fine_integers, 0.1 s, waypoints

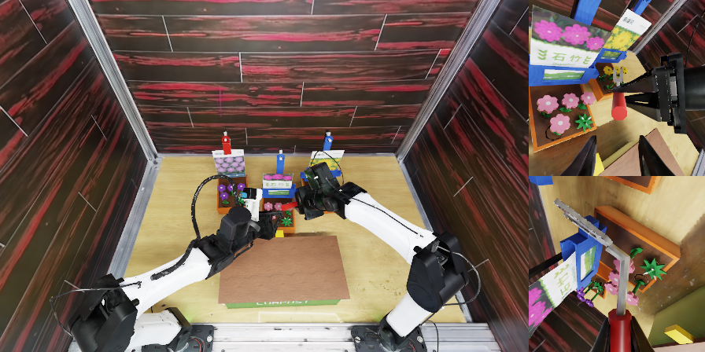R 365 -50 175, 43 41 -81, -79 -26 -55, 18. L 300 26 213, 67 -65 -35, -42 -73 54, 40. Camera -116 53 914, 63 0 -78, 0 -100 0
36463,-4988,17506,-20932,13972,-1791,1824,29955,2586,21264,21052,-1573,11277,4022

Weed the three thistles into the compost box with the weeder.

36464,-5012,17470,-20990,13982,-1795,528,31870,669,20243,21086,-1569,11227,3956
